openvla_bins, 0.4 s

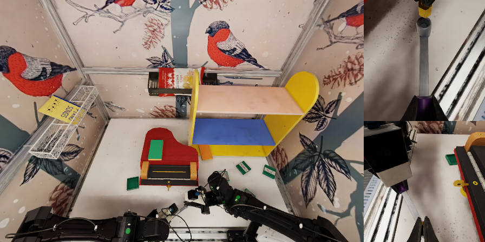R 24 368 667, -87 36 33, -6 -74 66, 6. L -64 442 665, 46 30 84, 57 62 -54, 18. Camera 875, 2 -67 -75

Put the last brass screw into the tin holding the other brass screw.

128 128 128 128 128 128 0 128 128 128 128 128 128 0
